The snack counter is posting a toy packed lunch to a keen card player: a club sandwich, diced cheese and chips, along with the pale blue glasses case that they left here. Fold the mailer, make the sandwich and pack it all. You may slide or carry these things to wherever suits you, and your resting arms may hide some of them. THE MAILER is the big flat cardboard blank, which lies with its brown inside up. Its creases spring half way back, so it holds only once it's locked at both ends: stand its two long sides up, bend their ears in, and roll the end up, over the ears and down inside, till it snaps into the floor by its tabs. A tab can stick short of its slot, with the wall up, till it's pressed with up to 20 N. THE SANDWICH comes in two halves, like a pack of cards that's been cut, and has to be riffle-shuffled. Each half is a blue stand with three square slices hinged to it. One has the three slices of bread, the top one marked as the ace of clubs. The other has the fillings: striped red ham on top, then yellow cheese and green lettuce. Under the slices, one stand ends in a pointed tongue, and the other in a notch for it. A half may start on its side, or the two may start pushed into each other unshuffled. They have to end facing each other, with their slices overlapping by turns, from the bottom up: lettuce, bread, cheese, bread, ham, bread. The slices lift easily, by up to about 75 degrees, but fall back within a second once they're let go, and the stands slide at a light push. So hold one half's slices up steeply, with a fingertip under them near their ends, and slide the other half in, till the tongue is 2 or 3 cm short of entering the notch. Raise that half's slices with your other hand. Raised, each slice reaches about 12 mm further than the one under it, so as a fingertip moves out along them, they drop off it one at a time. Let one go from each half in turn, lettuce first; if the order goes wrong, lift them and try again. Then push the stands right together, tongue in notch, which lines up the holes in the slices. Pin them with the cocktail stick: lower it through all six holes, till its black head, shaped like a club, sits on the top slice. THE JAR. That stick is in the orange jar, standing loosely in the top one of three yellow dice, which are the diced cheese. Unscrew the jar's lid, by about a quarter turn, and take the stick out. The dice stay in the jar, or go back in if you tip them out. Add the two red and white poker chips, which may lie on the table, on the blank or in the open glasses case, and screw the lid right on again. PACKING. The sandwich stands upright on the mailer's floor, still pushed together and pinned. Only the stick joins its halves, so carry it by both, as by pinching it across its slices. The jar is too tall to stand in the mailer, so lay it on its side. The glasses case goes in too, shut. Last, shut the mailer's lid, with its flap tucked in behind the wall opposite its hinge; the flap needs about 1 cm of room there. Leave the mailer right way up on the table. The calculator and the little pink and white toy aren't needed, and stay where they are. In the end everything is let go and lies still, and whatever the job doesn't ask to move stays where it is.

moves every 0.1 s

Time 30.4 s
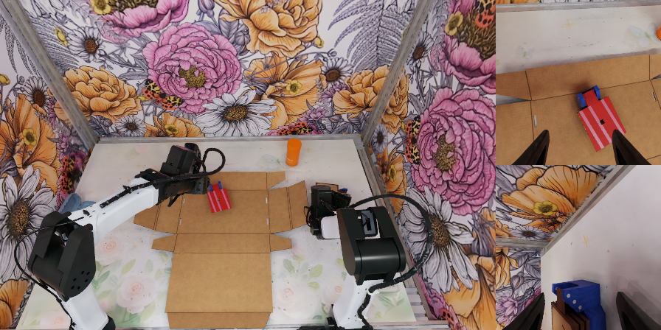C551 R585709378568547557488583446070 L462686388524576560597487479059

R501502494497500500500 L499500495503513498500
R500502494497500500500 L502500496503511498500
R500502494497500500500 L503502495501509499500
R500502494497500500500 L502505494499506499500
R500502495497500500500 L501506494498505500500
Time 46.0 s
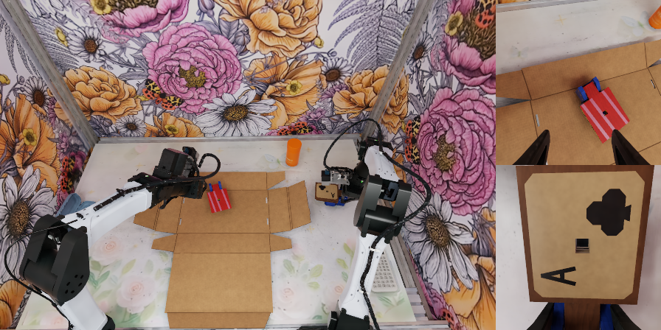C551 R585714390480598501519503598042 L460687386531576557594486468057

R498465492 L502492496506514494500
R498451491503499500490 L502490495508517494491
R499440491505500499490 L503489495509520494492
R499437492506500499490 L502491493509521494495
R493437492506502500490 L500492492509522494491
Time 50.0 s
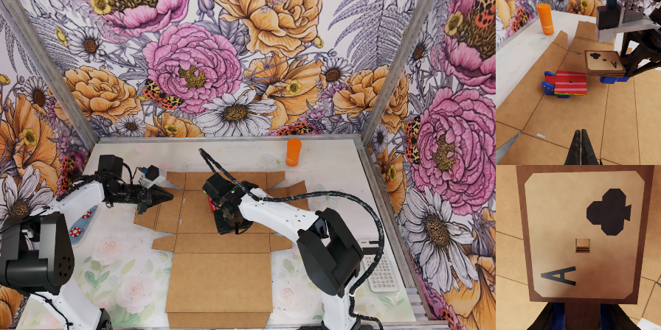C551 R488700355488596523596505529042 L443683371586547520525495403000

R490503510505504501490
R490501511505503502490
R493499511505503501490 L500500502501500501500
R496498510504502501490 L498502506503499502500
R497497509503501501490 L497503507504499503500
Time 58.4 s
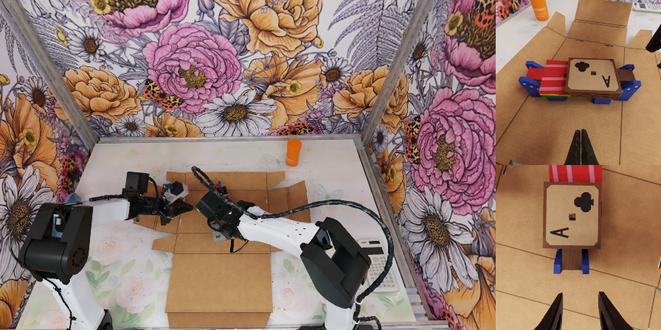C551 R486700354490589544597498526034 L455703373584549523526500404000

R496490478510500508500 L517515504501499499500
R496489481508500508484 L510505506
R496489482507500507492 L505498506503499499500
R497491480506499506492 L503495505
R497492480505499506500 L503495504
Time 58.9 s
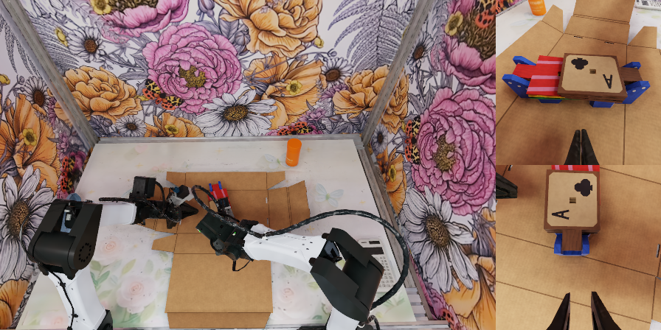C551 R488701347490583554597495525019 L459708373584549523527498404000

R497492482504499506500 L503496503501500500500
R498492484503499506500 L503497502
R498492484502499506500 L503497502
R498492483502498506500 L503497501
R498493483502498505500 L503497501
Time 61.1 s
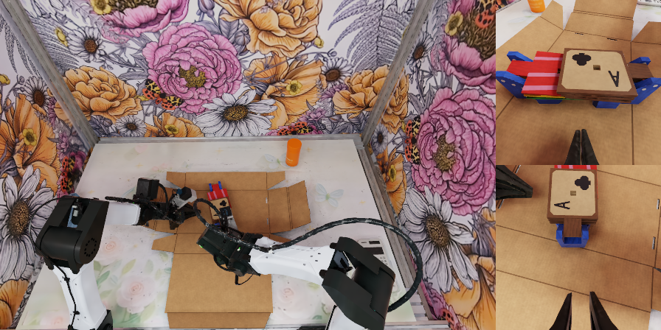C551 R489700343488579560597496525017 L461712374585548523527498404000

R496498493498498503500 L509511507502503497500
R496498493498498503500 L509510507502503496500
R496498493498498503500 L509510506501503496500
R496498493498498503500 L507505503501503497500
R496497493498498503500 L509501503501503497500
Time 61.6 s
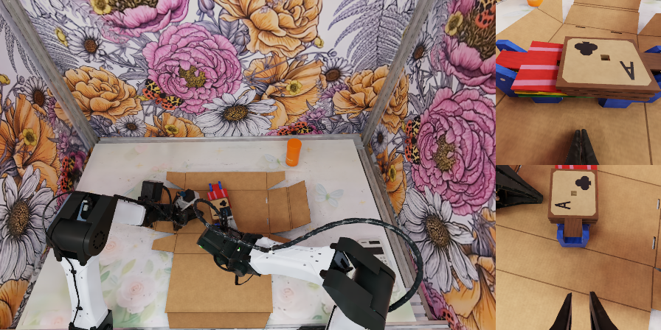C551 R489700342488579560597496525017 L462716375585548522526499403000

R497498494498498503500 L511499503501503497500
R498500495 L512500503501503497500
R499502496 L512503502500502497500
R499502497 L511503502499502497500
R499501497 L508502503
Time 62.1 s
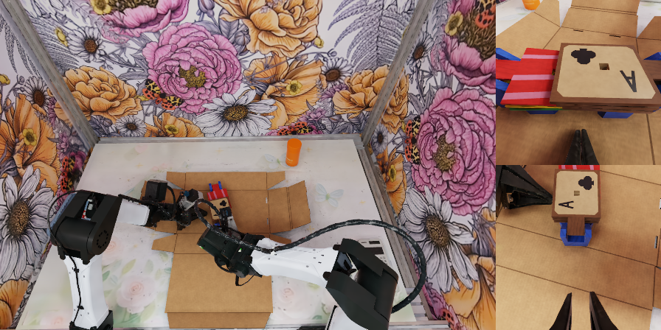C551 R489699341486579559597498526017 L466717376586547521524498403000

R498501497 L505501503
R498501497 L503500503
R498501497 L503501502
R498501497 L503501501
R499501497 L503501501
R499501498 L503501501
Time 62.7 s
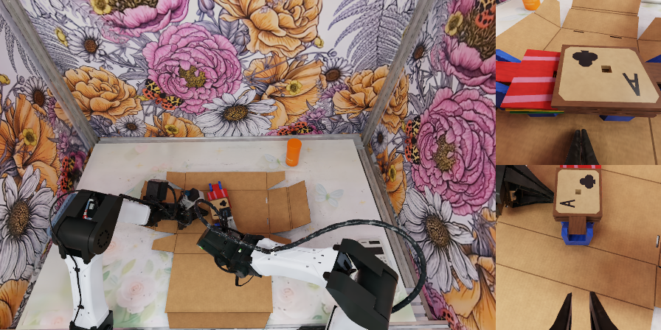C551 R488700341486580559596498526017 L466717376586547521524498403000

L503501501
L503501501
L502500500
L502499500
L502499499
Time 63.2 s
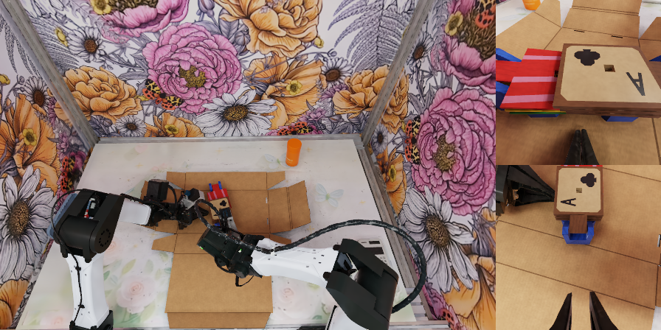C551 R488700341485580558596499527017 L466717377586546521524498403000

L502498499
L501499499
L501499499
L506499501501501499500
L511499503502500500500
L516499503501500499500
L517500504
L510493504500499499500
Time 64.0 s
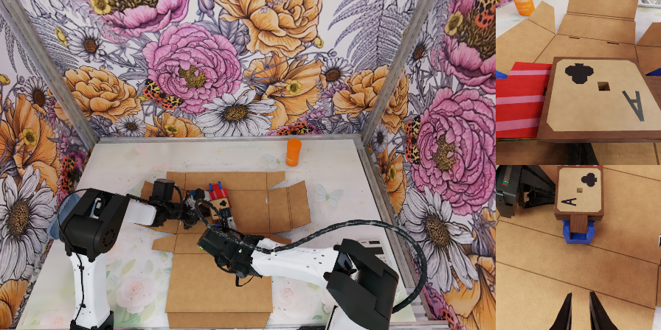C551 R488700341485580558596499527017 L471717376588544519522498402000

L504486504500499499500
L501474508506499494500
L502463510511500488500
L502459510513500484500
L502460506513501481500
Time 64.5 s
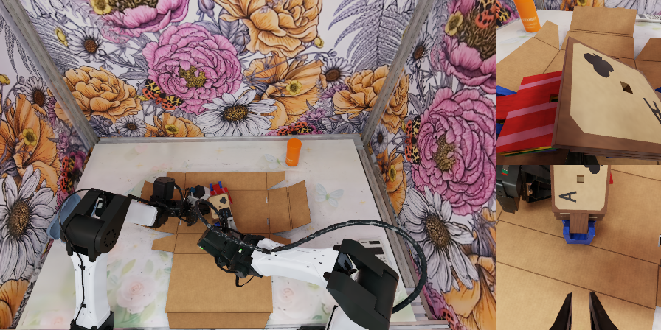C551 R488700341485580558596499527017 L474712378591536521522501402000

L499466502510500482517
L497471501508500483517
L496480500504499486540
L495485499501499488530
L494487499499498491520
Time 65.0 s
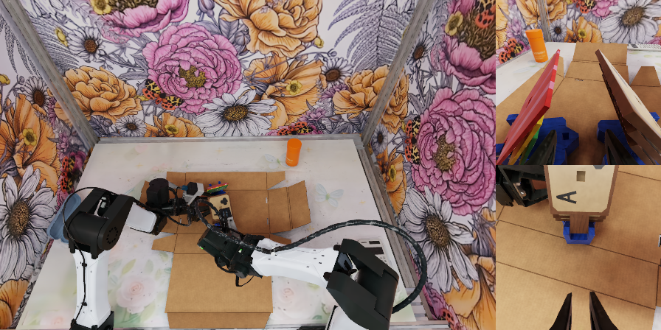C551 R488700341485580558596499527017 L475703379596517523523503403046

L494487499498498493505
L494487499498498495500
L494487500499498496500
L494487498499499497500
L495485496499500497500
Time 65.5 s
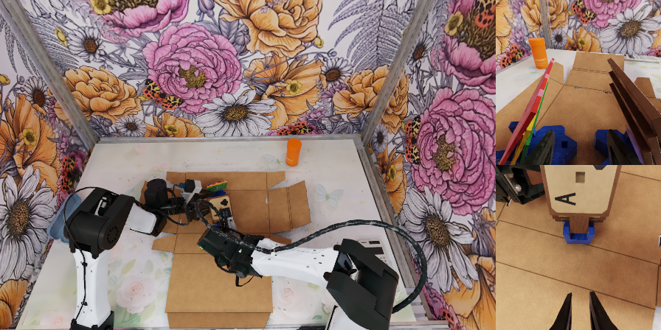C551 R488700341485580558596499527017 L475700379597512523523499403050

L494487496
L494487498
L494487499
L494488500503499499500
L494488500503498499500
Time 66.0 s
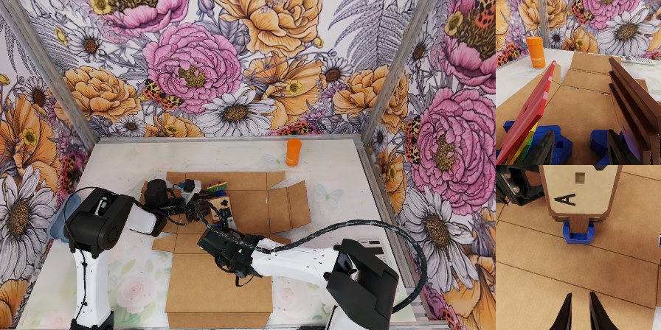C551 R488700341485580558596499527017 L475700378597512521522496402050

L494488500503498499500
L494488500503498499500
L494488500503498499500
L494488501503498499500
L494488501503498499500
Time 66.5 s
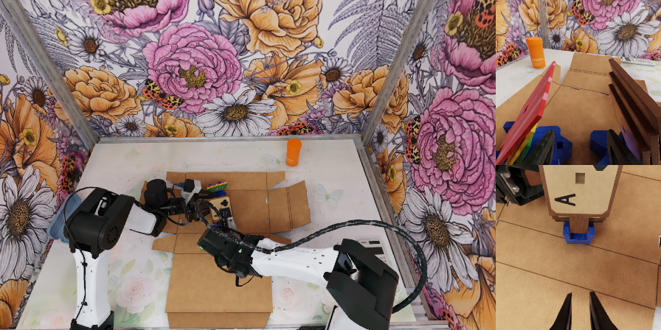C551 R488700341485580558596499527017 L475700378597512521522495402050

L494489500503498499500
L494489500504498499500
L494489500504498499500
L494489500503498499500
L494490501503498500500
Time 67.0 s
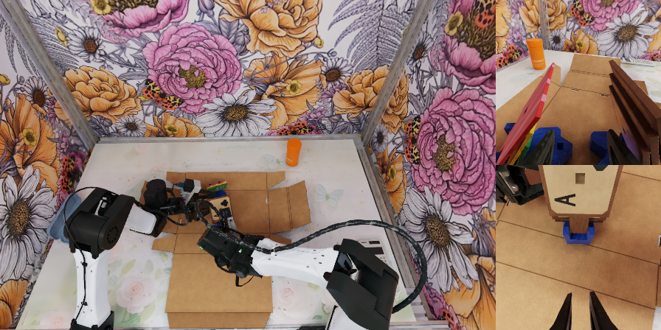C551 R488700341485580558596499527017 L475699378597511521522496402050

L494490500503498500500
L494490500503498500500
L494491500502498500500
L494490500502498500500
L494491500502498500500
L494491500502498500500
L494490500502498500500
L494490500503498500500
L494490500502498500500
L494491500502498500500
L494490501503498500500
L494490501503498500500
L494491500502498500500
L494491500502498500500
L494491500502498500500
L494490500503498500500
L494490501503498500500
L495491501503498500500
L495492501
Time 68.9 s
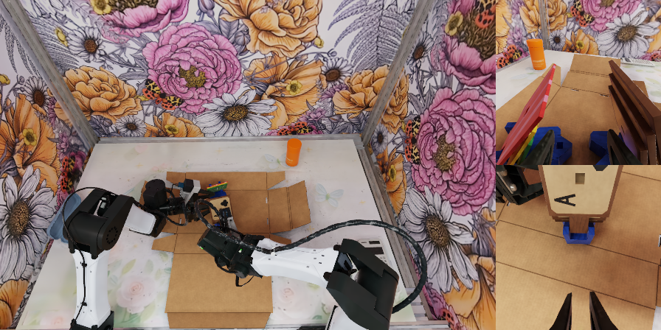C551 R488700341485580558596499527017 L475699378597511521522496403050

L495492501
L495492501
L495491501
L495491501
L496492502
L497495502
L498496501
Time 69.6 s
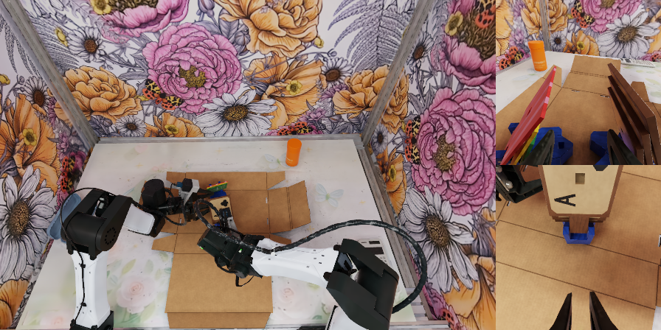C551 R488700341485580558596499527017 L474698378597511522522497403050

L498496501
L498496501
L498496501
L498496501
L498496501
L498496502
L498498502
L499500502
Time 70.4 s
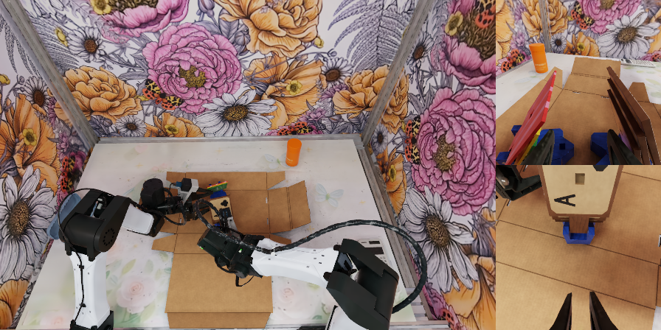C551 R488700341485580558596499527017 L474697378597510522523499403050

L499501502
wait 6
L500499501
L500497501498500500500
L500495500
L500492500
L500491500
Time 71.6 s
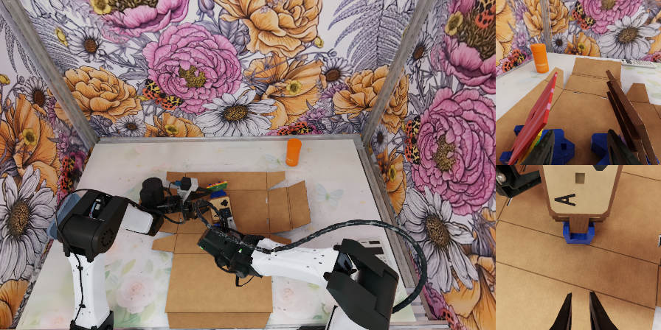C551 R488700341485580558596499527017 L474695378597511523523498403050

L501491500
L501491500
L501492500
L501491501
L501491501
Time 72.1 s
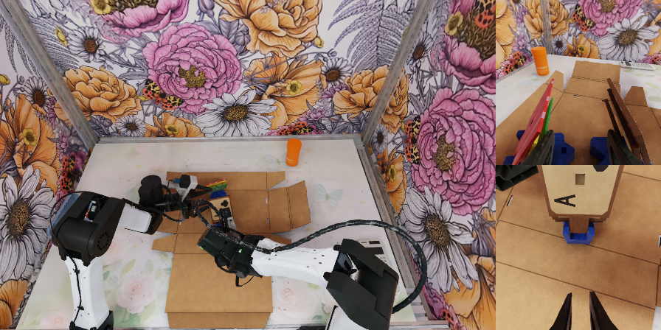C551 R488700341485580558596499527017 L473692378597511523523498403050

L501490501
L501489501
L501489502
L501489502
L501489502
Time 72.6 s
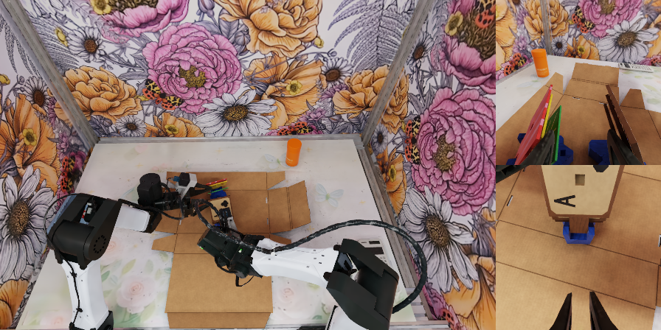C551 R488700341485580558596499527017 L473690378597511523523497403050

L501488502
L501487503
L501487503
L501487503
L501487504
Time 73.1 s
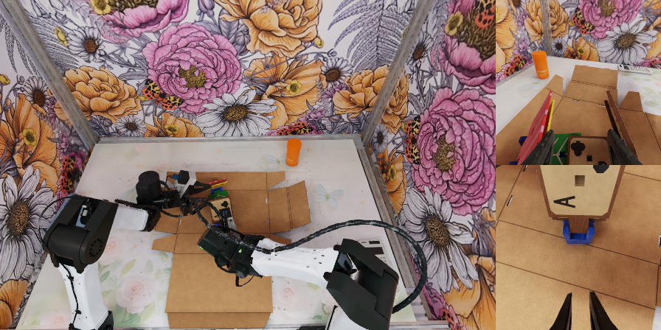C551 R488700341485580558596499527017 L473687377597511523523497403050

L501486504
L502486504
L502486503
L502486503
L502486503
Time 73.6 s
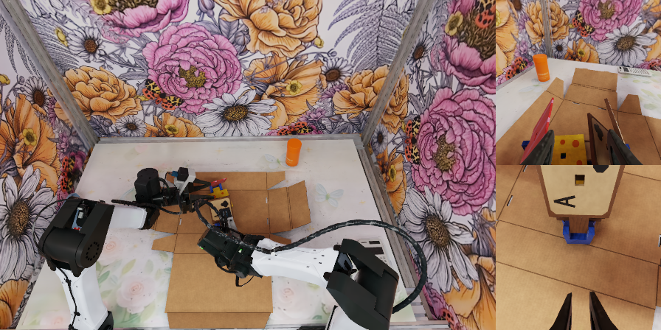C551 R488700341485580558596499527017 L473684378597511523523497403050

L502486503
L502486503
L501486503
L501486503
L502486503
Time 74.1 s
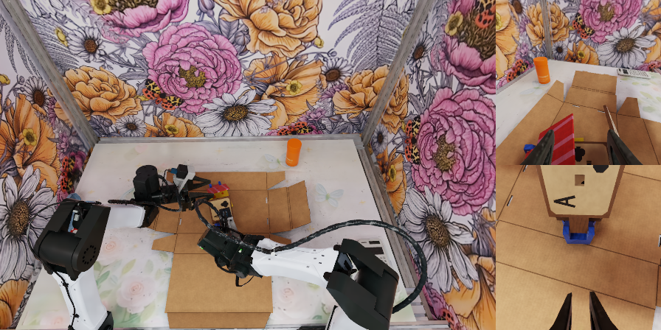C551 R488700341485580558596499527017 L473681378597511523523497403050

L502486503
L502486502
L501491501496500501500
L501497499492500502500
L492503493487501508492
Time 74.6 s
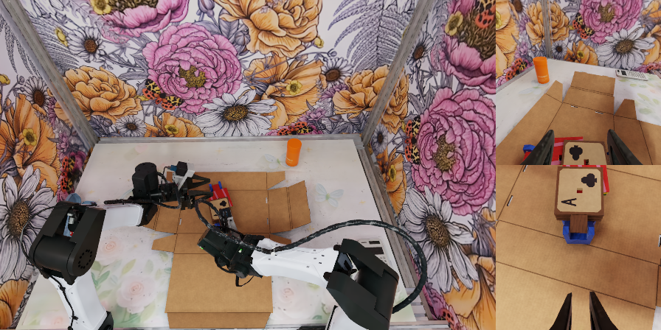C551 R488700341485580558596499527017 L473679377596514522524493403048

L483509487485502514492
L472510484486503520484
L467512481488504525484
L469512487496504524484
L473512491502505523484
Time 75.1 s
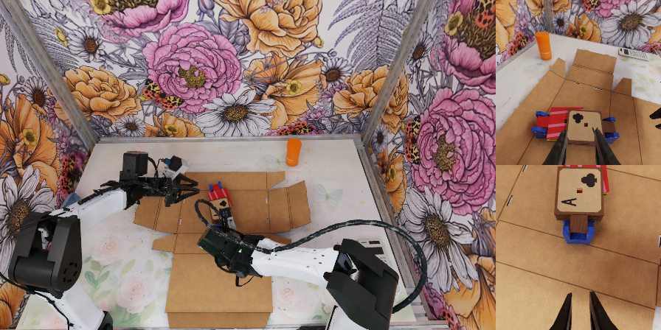C551 R488700341485580558596499527017 L462678376590537521526493404022

L482525494504505515485
L490535497505505509488
L496547496502504504491
L499557496499503502494
L500556498497502501500
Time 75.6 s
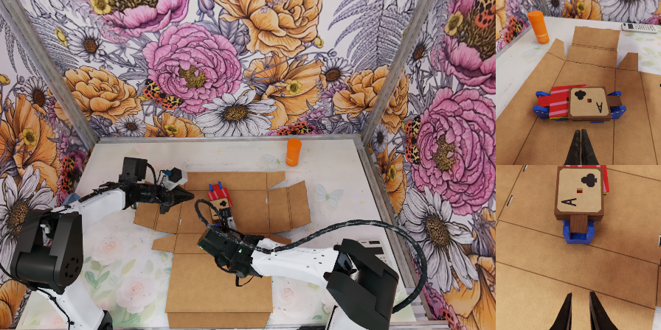C551 R488700341485580558596499527017 L459689374587545520522500402000

L500547500497501500500
L500536501
L500531500498501499500
L500529498497501499500
L500527497496501499500
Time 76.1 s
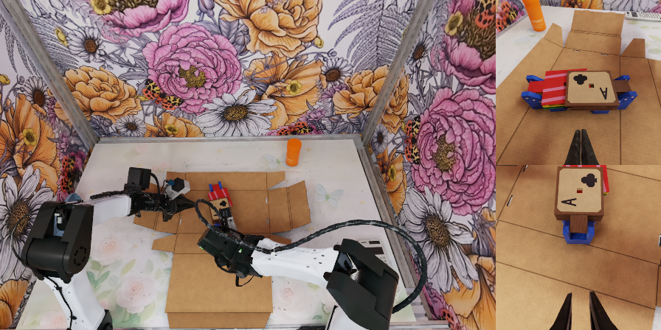C551 R488700341485580558596499527017 L458700374587546520522500402000

L500525496495501499500
L501523496495501499500
L501523496495501499500
L501521495495501499500
L500520497496500500500
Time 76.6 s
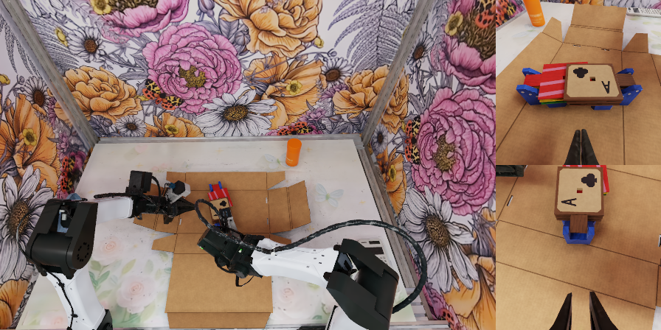C551 R488700341485580558596499527017 L458703374587546520522500403000

L499517500498499501500
L499516500
L500516499497500501500
L500515498496500500500
L500515497495500500500
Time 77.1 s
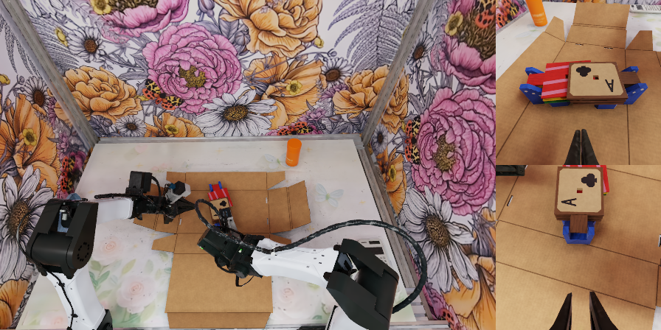C551 R488700341485580558596499527017 L458704375586546522523503403000

L501515496495500500500
L501515496495500500500
L500515496495500500500
L501515496494501499500
L501515495494501499500
L501515496494501499500
L501514496495501499500
L501514496495501499500
L501514496495501499500
L501514496495501499500
L501514496495501499500
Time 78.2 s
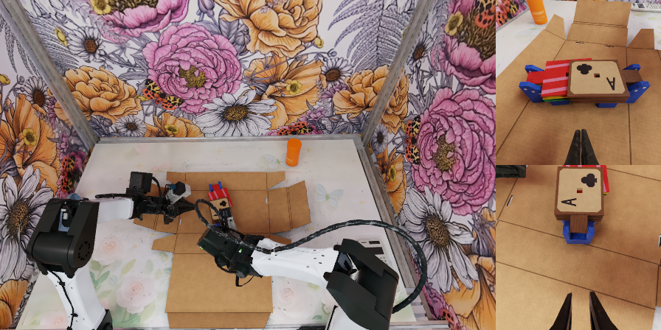C551 R488700341485580558596499527017 L457705375586547521523502403000

L501511496495501499500
L501505497497501499500
L501500497
L501499498
L501499497
L501499497
L502499498
L502499497
L502499497
L502499498
L502499497
L502499498
L502499497
L502499497
L502499497
L502499497
L502499498
R493508509501502501500 L502499508491504498500
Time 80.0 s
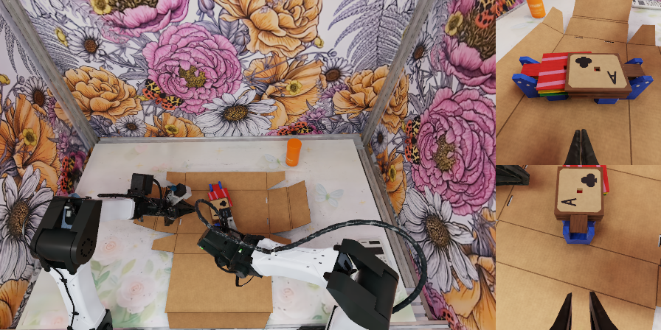C551 R488700341485580558596499527017 L457708375586548520523499403000

R487516518501503503500 L503500518484508498500
R485524523501504502500 L504496531483510498500
R486528525500505500500 L503493532484510498500
R485525525500505501500 L503492526484511497500
R485515521501504502500 L503495513485509497500
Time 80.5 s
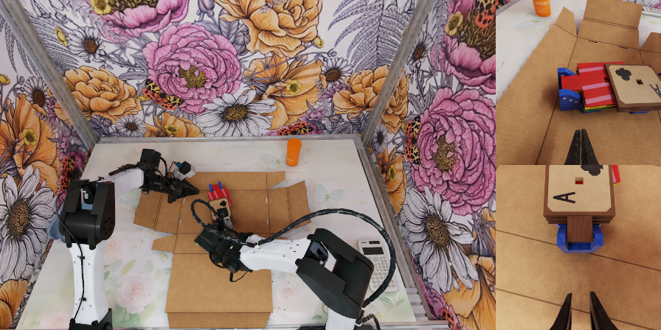C551 R485710347489581558597497523017 L459707393587549507514488402000

R488508515502503503500 L504496512490508497500
R492502509502502502500 L505496514495507497500
R493500508 L508493526501507497500
R495501507 L507493522502506497500
R495501506 L516499512500506497500
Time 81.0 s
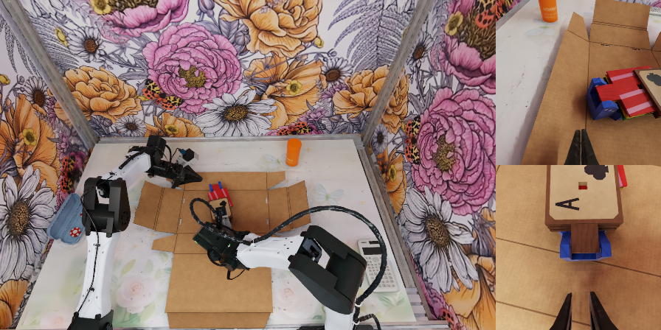C551 R484711348488580558598498522017 L460706406588548502507491401000

R496501506 L523504503497506497500
R496502506 L527507502497506497500
R496502506 L525505498497506497500
R496502506 L524504494497505498500
R496501506 L520501493497504498500
